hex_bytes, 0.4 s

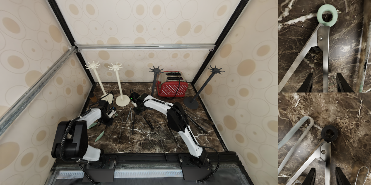R 3 765 411, -10 99 14, 81 0 59, 34. L -240 767 310, 5 99 10, 90 0 -43, 38. Camera 795, 1 77 64, 100 -1 0

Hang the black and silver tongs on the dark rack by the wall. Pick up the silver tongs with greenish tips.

7F580183B800800800A277FA801836800800800954
